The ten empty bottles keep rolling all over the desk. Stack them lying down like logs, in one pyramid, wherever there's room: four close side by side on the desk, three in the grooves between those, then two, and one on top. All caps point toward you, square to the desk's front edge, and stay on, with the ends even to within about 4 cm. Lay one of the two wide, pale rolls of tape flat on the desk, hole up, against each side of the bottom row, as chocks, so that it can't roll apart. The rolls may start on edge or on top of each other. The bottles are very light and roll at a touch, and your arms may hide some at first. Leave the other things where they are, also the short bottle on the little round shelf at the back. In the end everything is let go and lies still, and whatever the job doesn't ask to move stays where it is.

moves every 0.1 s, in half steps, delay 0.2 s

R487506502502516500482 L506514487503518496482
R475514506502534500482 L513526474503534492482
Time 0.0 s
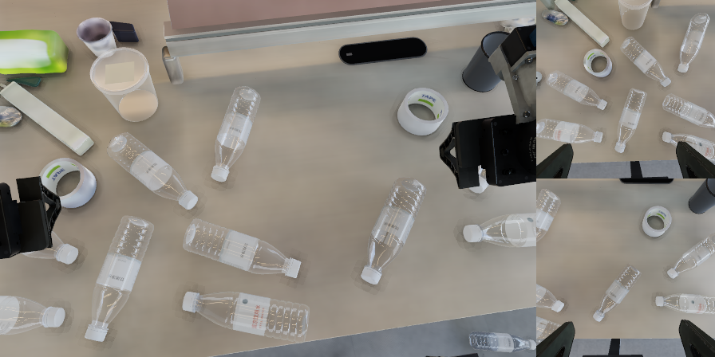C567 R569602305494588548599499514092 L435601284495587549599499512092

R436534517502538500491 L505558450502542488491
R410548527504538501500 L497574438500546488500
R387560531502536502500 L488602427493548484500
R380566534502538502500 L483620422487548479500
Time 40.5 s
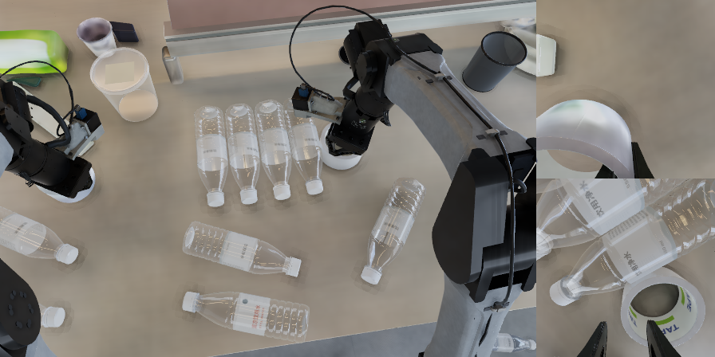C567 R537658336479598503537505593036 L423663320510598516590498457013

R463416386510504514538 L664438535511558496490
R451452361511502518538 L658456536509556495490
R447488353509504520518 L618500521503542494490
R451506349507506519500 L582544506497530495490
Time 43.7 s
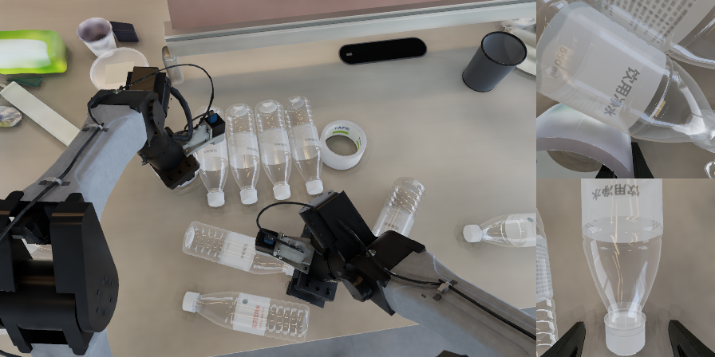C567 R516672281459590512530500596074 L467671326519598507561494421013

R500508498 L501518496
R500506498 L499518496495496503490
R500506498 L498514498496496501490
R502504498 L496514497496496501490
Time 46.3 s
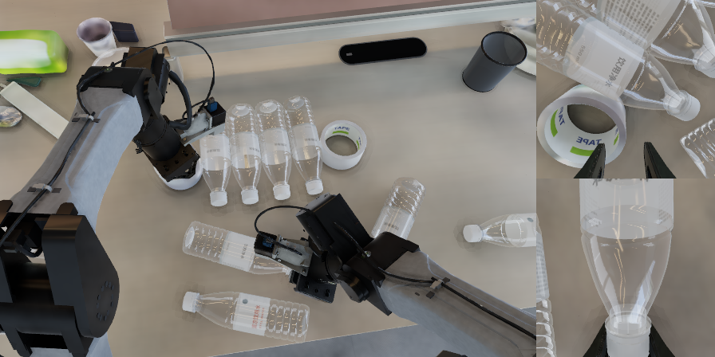C567 R516674281460591512529500596029 L467658324517598504558493419035

L505456345524576480539
L510476339524580478539
L512484340522582478518
L512486340523580476500
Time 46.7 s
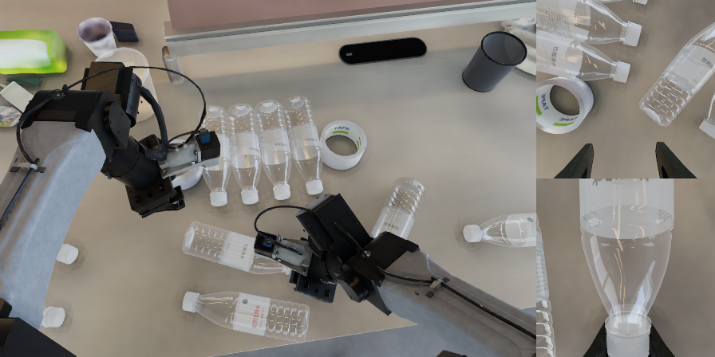C567 R516674281460591512529500596029 L468647301528596504527496404074

R492460513506500503490 L510498349516570476500
R484422524513500508490 L510510360512558478500
R485394526512508510490 L508528408511542482500
R492378525512516510490 L507538448513528486500
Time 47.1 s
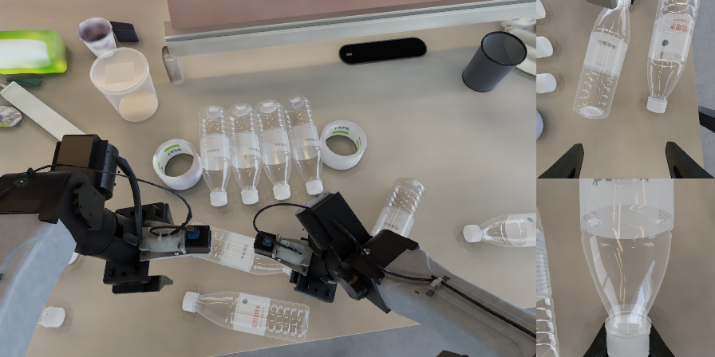C567 R516671281461592510529502596029 L468648275537593497494499400074

R495382540511538508490 L508540477504516490500
R494390558509558506490 L507536485497510495500
R487412573506574503490 L508520491499506496500
R480434578504582503490 L506514491
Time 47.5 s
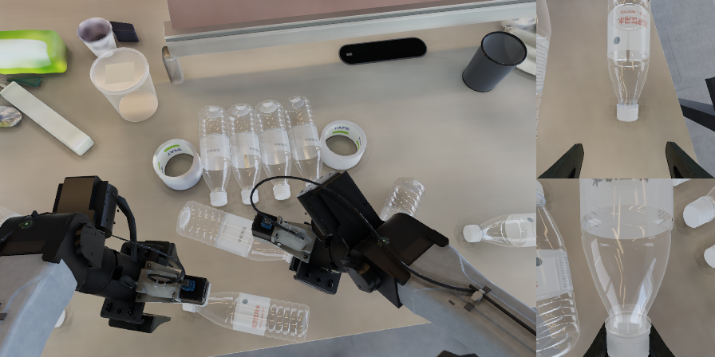C567 R516656284462591516537499593029 L469654269540592493484500401074

R478450579501586504490 L505506493
R482450578501588504490 L505504495
R482442580505590507490 L505504495
R480436582508590510490 L505504495
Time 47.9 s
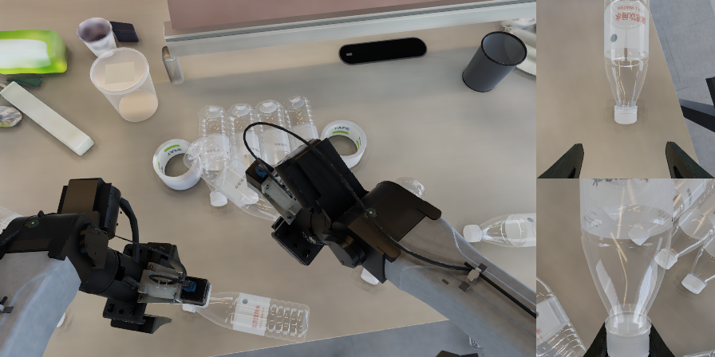C567 R512646298472591530571498570029 L469655269540591492483498401074

R480442580508588510490 L505500497
R478448577508586510490 L504498499
R475478573509574508490 L504496501
R474504567509562506490
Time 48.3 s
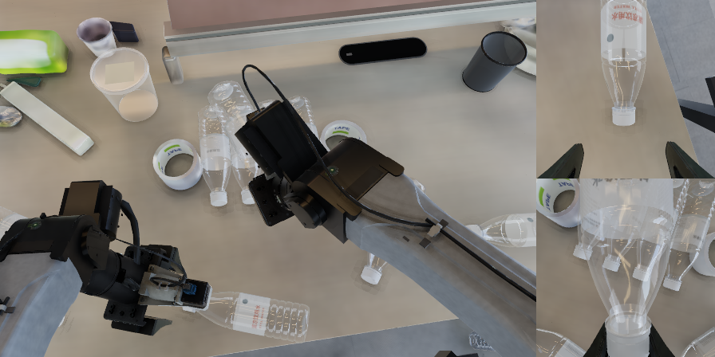C567 R508638310486591539593499536029 L469656268540591491482498402074

R489544539504544501490
R503568517503528496490
R503554505502514498490
R505542493498504498490
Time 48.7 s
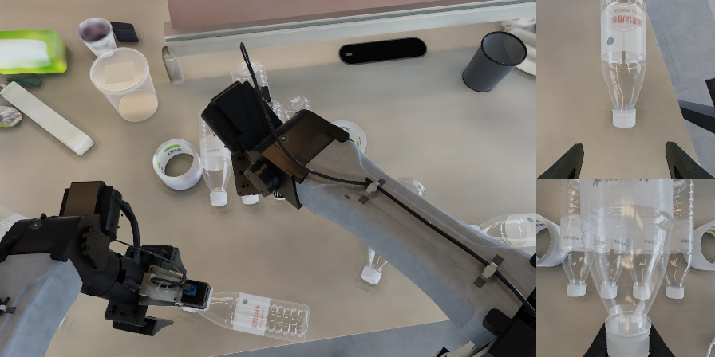C567 R504643317495591542599499515029 L470656268541591491481499402074

R501522496
R500510498
R501506496
R501506496
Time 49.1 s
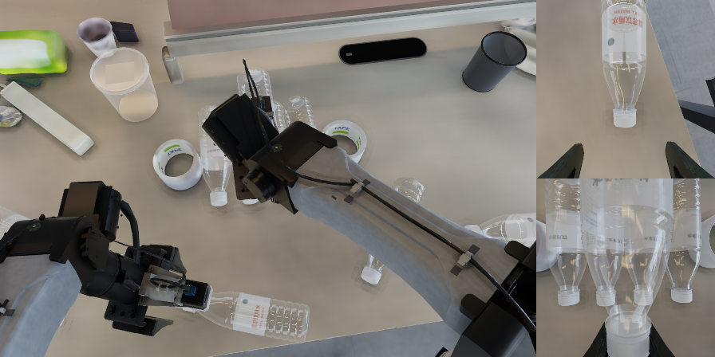C567 R505649318496591542599498512029 L470656268541591492481499402074

R501506496
R500506498
R501502496
R498498498
hold
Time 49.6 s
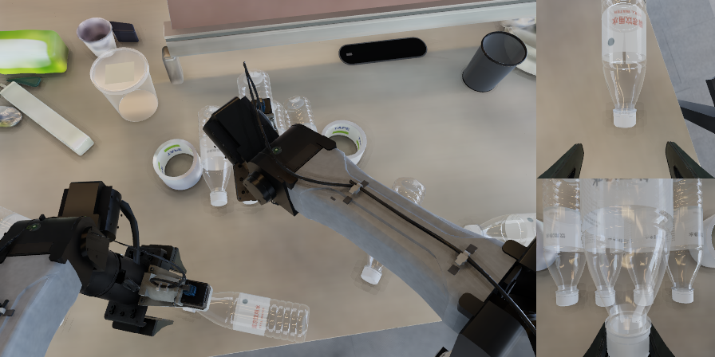C567 R505650317497591541599498512029 L470656268541591492481499402074

R500496502
R502496502
R504496503
R502494502
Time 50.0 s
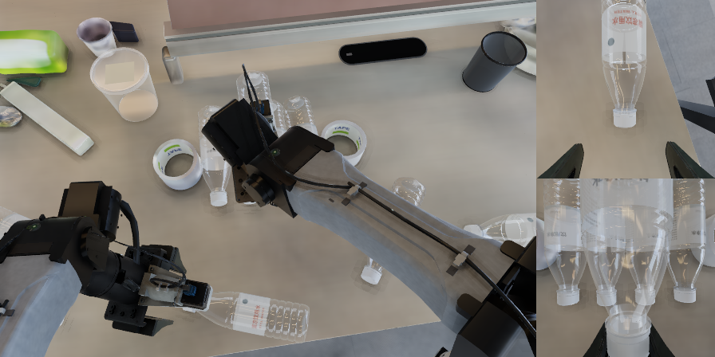C567 R504650317496591541599498512029 L470656268541591492481499402074

R502494502
R502494502
R502496500
R500496500
R500496500
R500496500
R500496500
R500496500
R500496500
R500496500
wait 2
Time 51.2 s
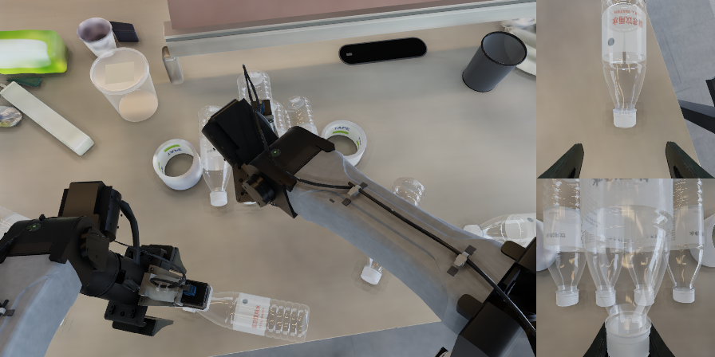C567 R505650317497591542599498512029 L470656268541591492481499402074

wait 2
R500512502 L502518500498500500500
R498524502498498502490 L504536499
R498542502 L512562492494498501500
R498556500494496499490 L517582483490500500500
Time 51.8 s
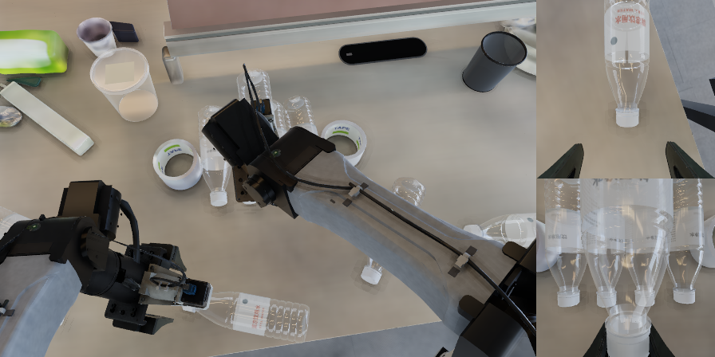C567 R504650318496590543599499512029 L470657270541591495481503402074

R499558496492496497490 L518586479486500500500
R499560494492496497490 L514582476486500500500
R501554494492496497490 L506558479488498500500
R503552492491498494490 L501538482488498500500
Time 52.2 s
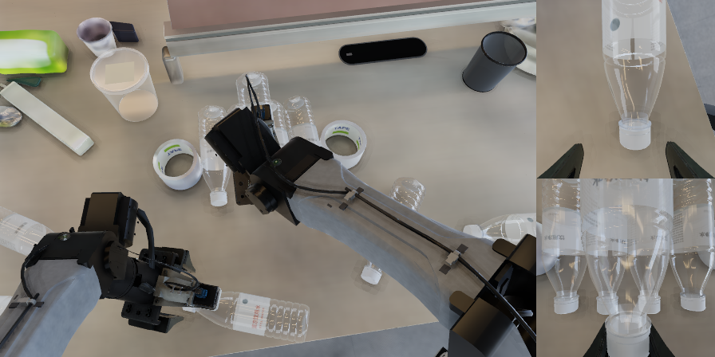C567 R504654318494589545599501512029 L472667270541591496481504402074

R501542494491498494490 L498522486490498500500
R499538496491498494490 L500518488492498499500
R501534496491498494490 L500516486492500499500
R501534496491498494490 L500516486490500500500
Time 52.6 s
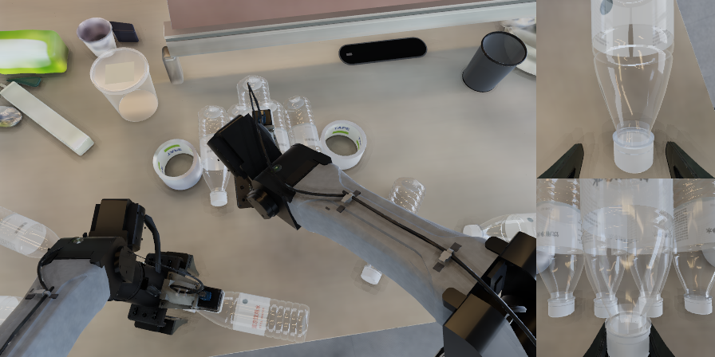C567 R504656318494589545599501512029 L472672269541591495481503402074

R501532496493498495490 L500514486490500500500
R501532496493498495490 L500514486492500499500
R500526498492498497490 L500510490494500499500
R500516498 L501506492
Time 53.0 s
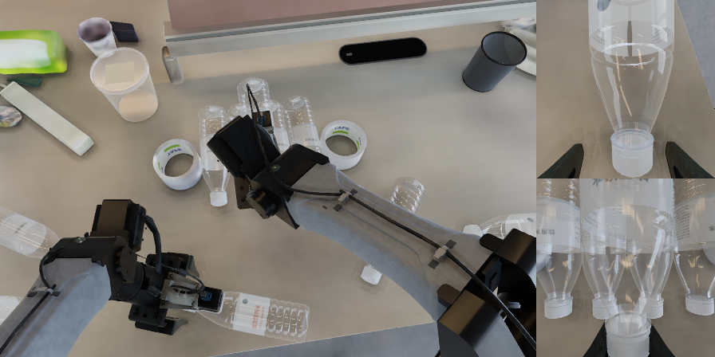C567 R504658318495590544599500512029 L472673269541591493481501402074

R496506497 L501504496
hold
hold
hold
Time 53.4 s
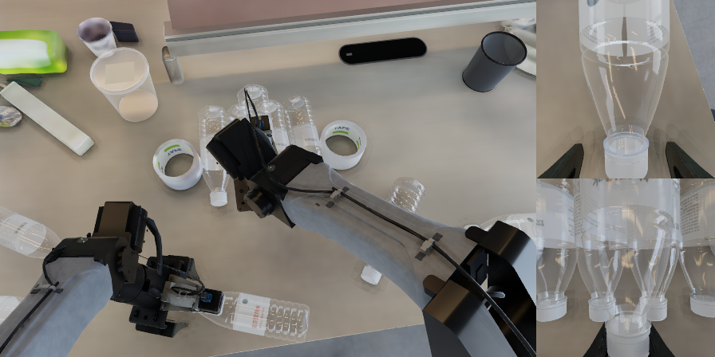C567 R504661317496591541599499512029 L472674268541591491481499402074

hold
hold
hold
R500498502502500500527 L502500500500500500460
R500498502502500500527 L500500500500500500460
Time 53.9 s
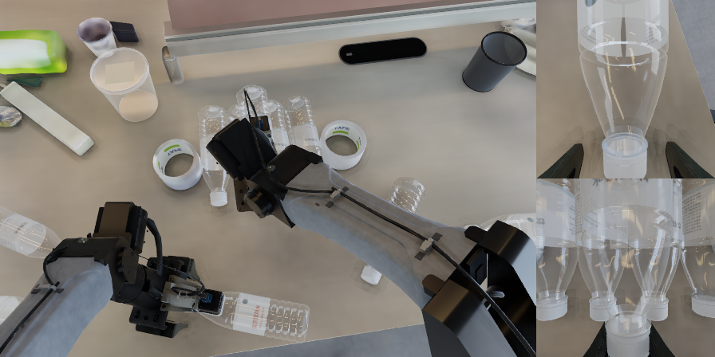C567 R504661317496591541599499513029 L472674268541591491481499402074

R500498502500500500518 L500500500500500500463
L500500500500500500480
L500500500500500500486
L500500500500500500486
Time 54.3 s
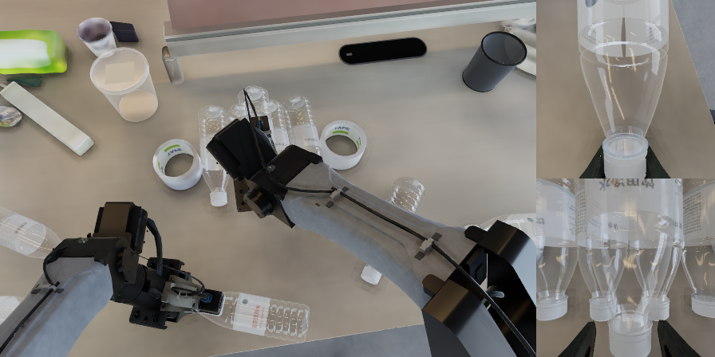C567 R504661317496591541599499513056 L472674268541591491481499402030

L500500500500500500486
R491456503507500505500 L502500500
R485414505512500510500
R486386500514504513500 L502466514508500499490
R491370492516510513500 L501434529514498500490
R519378473517524509500 L489406541516488499490
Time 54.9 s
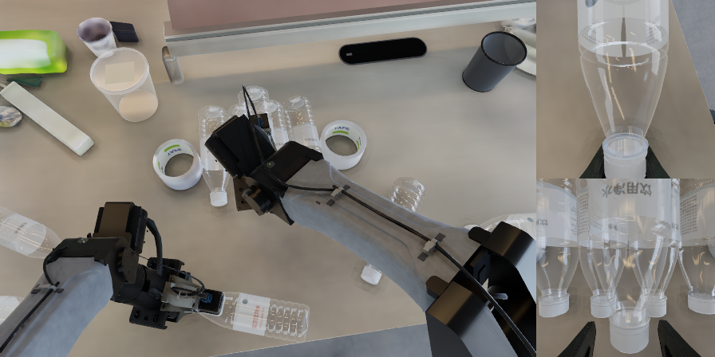C567 R504656317496591541599499513056 L472674267541591490481498402030

R548396460517536505500 L473388558520478500490
R589440434513550498500 L444398575510456500490
R615478415509558494500 L423410592502440500490
R629506399506562491518 L410408606500426500490
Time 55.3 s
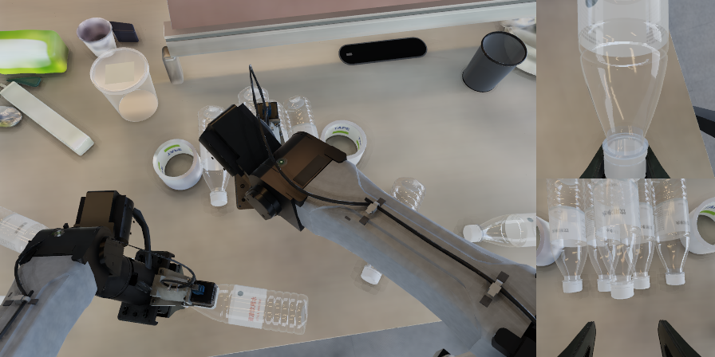C567 R507643311499590544600499504056 L469662270542591494488499401030

R629514401506564491518 L408408608498418500490
R624512406507562493509 L415402605500414500490
R622514408507560493500 L423402600500410502490
R610524416506550491500 L446404590497410504490
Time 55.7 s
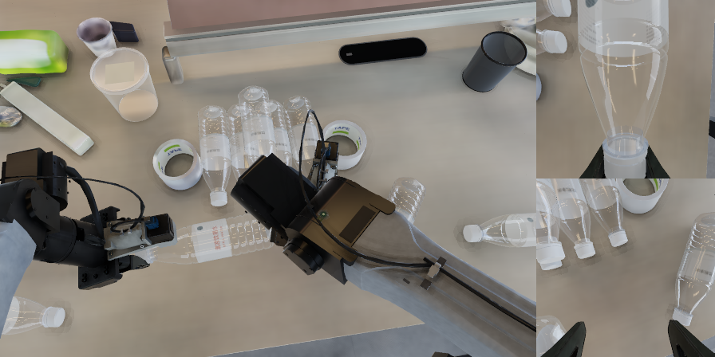C567 R530644292519590539596490474073 L453647287540591511530498405030

R600532426506542489500 L463404583497410506490
R565540455507528493500 L483404574497406506490
R538544478509520497500 L498402567499404504490
R522540492503512496500 L523400557502400502490
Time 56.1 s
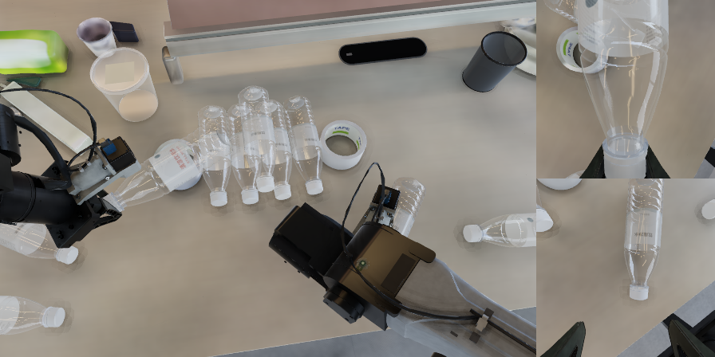C567 R545650279532589531588484455074 L446633300530592526567499426030

R519536495497508493500 L533398553506398503490
R515524497497506493500 L557396545508396501490
R515516497499504494500 L570392541510396500490
R513508496 L593394535512404500490
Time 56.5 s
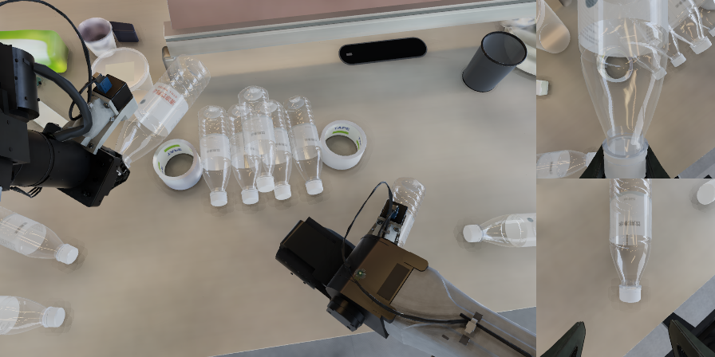C567 R547654278534589530586483452074 L454621307518592535589500455030

R513508496 L606396531514410498490
R513508498 L599466524514426500490
R513506498 L584534521514440502490
R510504500 L545596512510454504490
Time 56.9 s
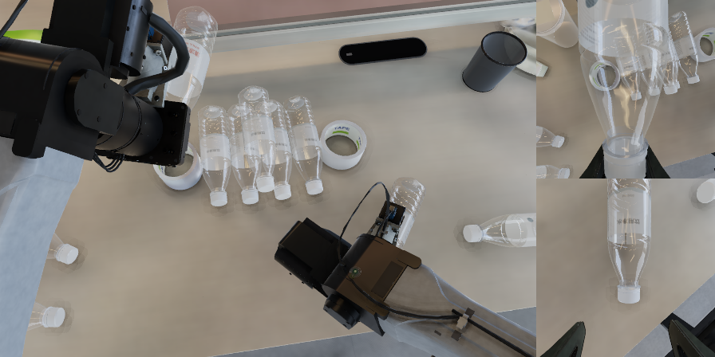C567 R547656278535589529586481452074 L478607311504591540600499492029

R508500501 L516626501507466505490
R506498503 L493626495507474505490
R504496503 L485602493511482504490
R502496502 L486572498513488504490
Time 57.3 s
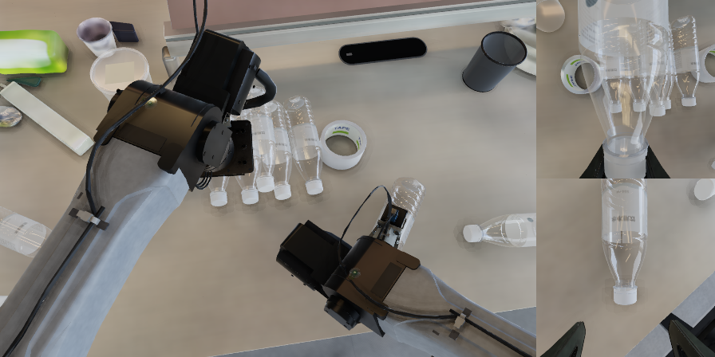C567 R548656277536589528585481451074 L487629313498592540600499507029

L486556498509492508490
L492534499507496507490
L496524501503496505490
L495510503505496505490
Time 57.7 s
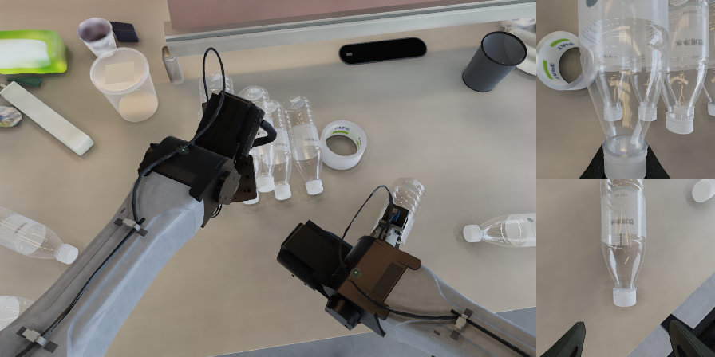C567 R548656277537588529585481451074 L487648312496592539599499511029

L497500506505496505490
L497496506505498505490
L497494508505498505490
L497494508505498505490
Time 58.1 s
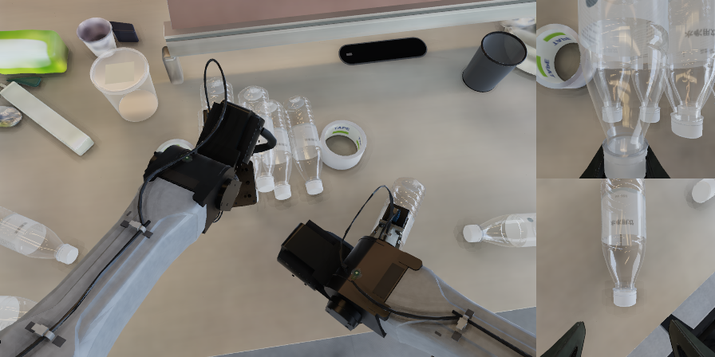C567 R548656278537588529585481451074 L487650311496592539599499511029

L497494508505498505490
L497494508505498505490
L495496505503498505490
L495496505
L497496504
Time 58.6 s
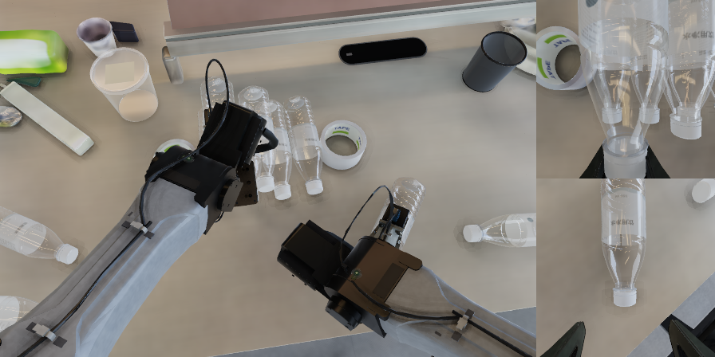C567 R548656278537588529585481451074 L487650311495592540599500511029

L499496504
L500496502
L502496502
L502496502
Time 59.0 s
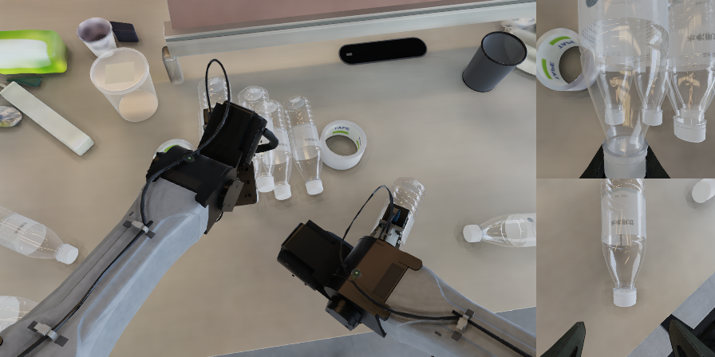C567 R548656278537588529585481451074 L486650312494591540599502512029

L502496502
L502496502
L502496502
L502496502
L502496502
L502496502
L502496502
L502496502
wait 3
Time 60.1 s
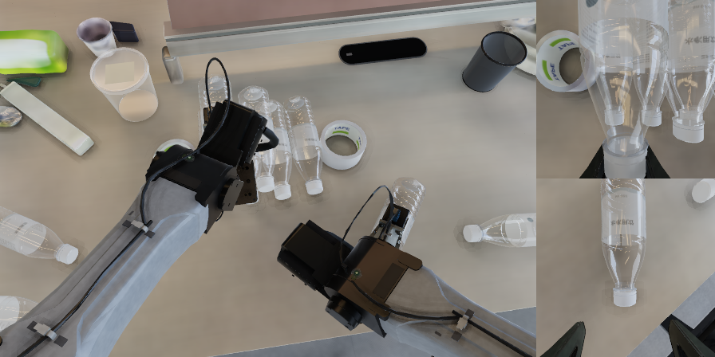C567 R548656278537588529585481451074 L486650312494591541599501512029

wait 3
R502518500498500502500 L504512501
R506536501498498500500 L508524503
R516564499 L511542504
R527582495493498495500 L513558498
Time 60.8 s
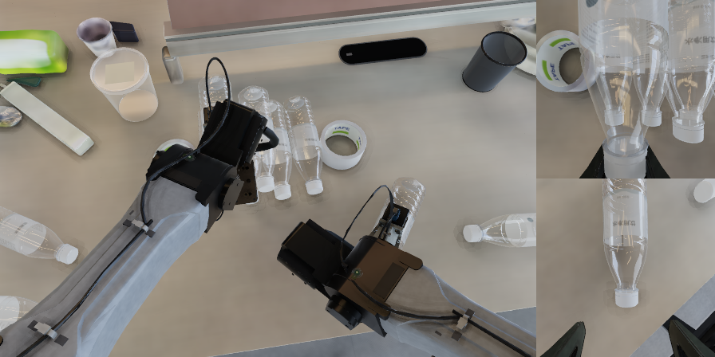C567 R548657279535589531585484450074 L487650313494591541599501512029

R530584493491500492500 L506564489
R530580489489498492500 L499566482493498503490
R521558487491498492500 L497550483493498503490
R513538484493496495500 L495540483495498503490
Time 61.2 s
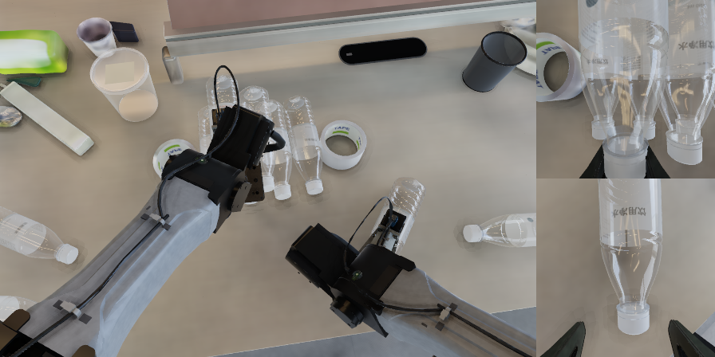C567 R550668280534589531585485449074 L489655315495590543599499512029

R506522487495498495500 L495530483495500503490
R506516489495498495500 L493526483495500503490
R506514491495498495500 L493524483495500505490
R506514491495498495500 L493524483495500505490
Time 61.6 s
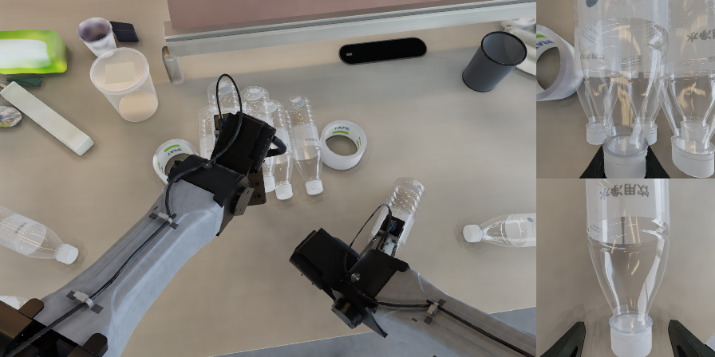C567 R551672279535589530585484449074 L490658315495590543599499513029

R506514491495498495500 L493524483495500505490
R506514491494498497500 L493524484495500505490
R506510491 L494518487
R503506494 L495510493
R499504496 L496504497
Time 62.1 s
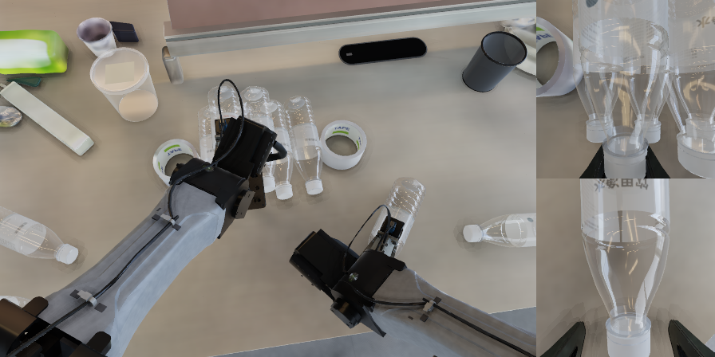C567 R552674278536589529585482450074 L489661313494591541599501512029

R498504498
hold
hold
hold
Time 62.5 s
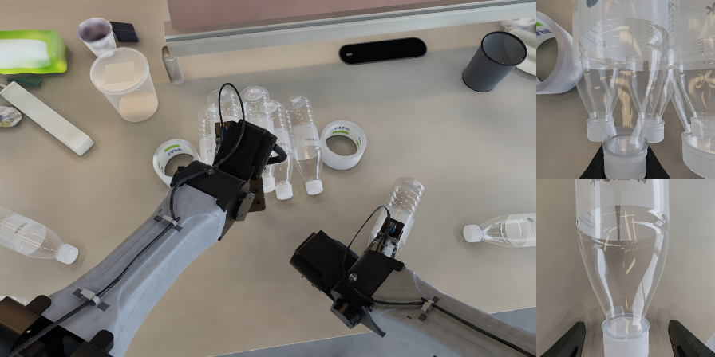C567 R552674278536589529585482450074 L489661313493591541599502513029

hold
R500500500500500500460 L500500500500500498527
R500500500500500500460 L500500500500500498527
R500500500500500500463 L500498500500500500518
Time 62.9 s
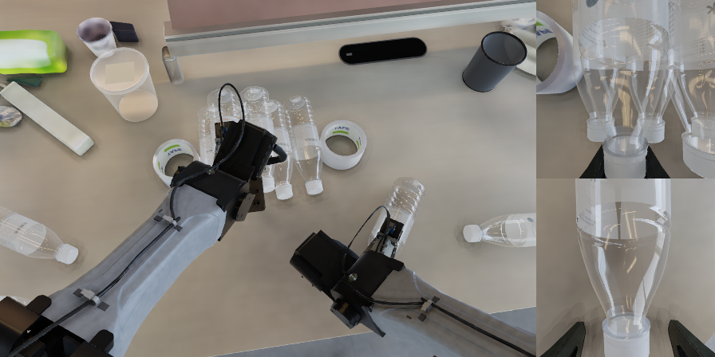C567 R552674278536589528585482450063 L489661313493591541599502513034

R500500500500500500480
R500500500500500500486
R500500500500500500486
R500500500500500500486
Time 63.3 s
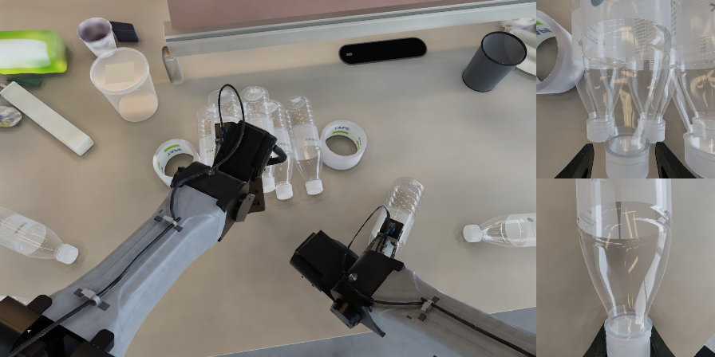C567 R552674278536589528585482450030 L489661313493591541599502513056

R490468508505500505490 L505452505507500495500
R480438519510500510490 L508408510514500492500
R478406521508492510490 L511374508516498491500
R478388522507484507490 L514348511521496487500
R464394540501468504490 L483344503520482489500
R444404563499454506490 L450350495518470491500
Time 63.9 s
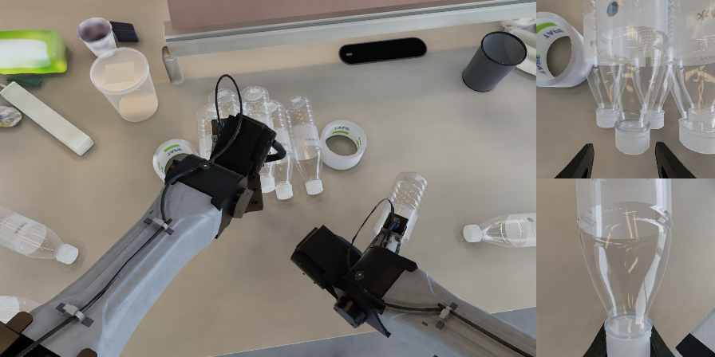C567 R551664278535589529586482453030 L488651311493591540599502513056

R416416595502442514490 L401404474511452494500
R405430613501434516490 L361456459509438495500
R399438626505430519490 L337496447504430499518
R398438628507428517490 L335520436500430500518
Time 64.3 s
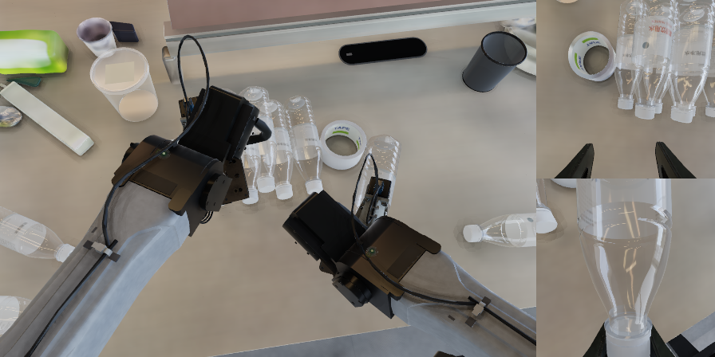C567 R542652289523590536595488471030 L479637307489590541596499528056

R409444626507436516490 L340520441502430500509
R417452626510444514490 L341514444506430499500
R447496584503460509490 L343514446508430499500
R474536542497472504490 L343516444506432501500
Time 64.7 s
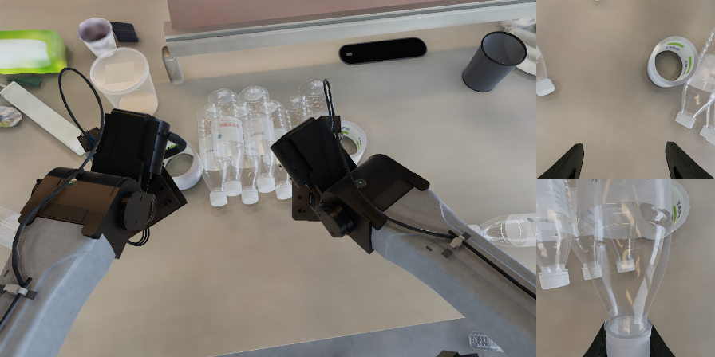C567 R526645311501590543600498501030 L453640297474591532579500562074

R493538515496486499490 L354538444500436502500
R505528507496494497490 L363554447496440501500
R505512505 L406564459496458501500
R505504505 L440570471494474499500
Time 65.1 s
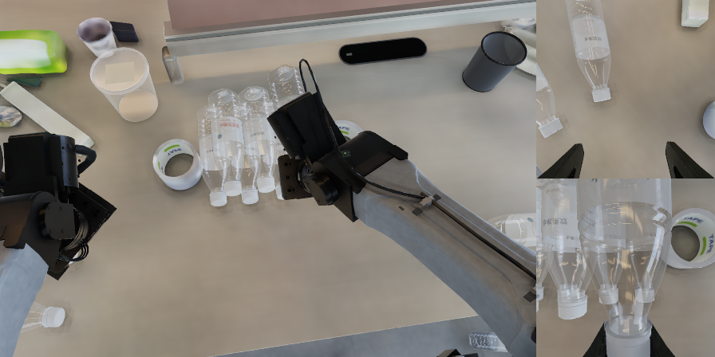C567 R521650318494590543599500514030 L427645289463591522550499587074

R503502505 L480554484494490499500
R503500505 L499536494494498499500
R503500505 L504520499
R503500505 L502514498
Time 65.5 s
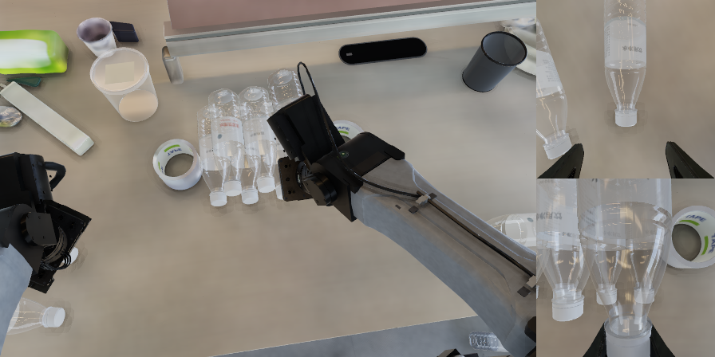C567 R521651318494590543599499515030 L418654285461591515537501593074

R503500505 L501510496
L501508496
L501508496
L500508498
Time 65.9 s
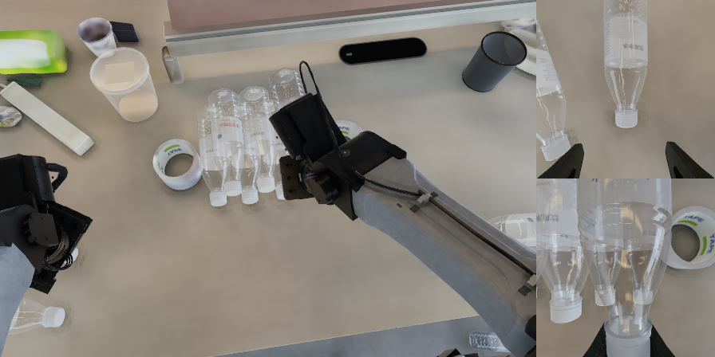C567 R522651319494590543599499514030 L418655285461591515537501593074

L500504498
L500502500
hold
hold
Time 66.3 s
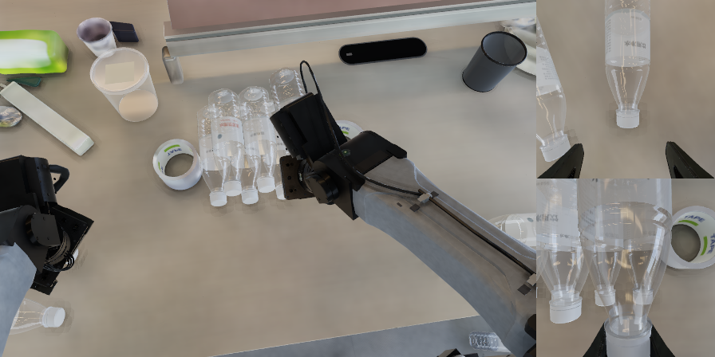C567 R522651319494590542599500514030 L418656285461591514537502593074

R499508504 L499516504
R499518508500504500490 L499534506500504500500
R497538506 L497560504
R498552502494504497490 L496574499496504497500
R499552496494504497490 L494574497496504497500
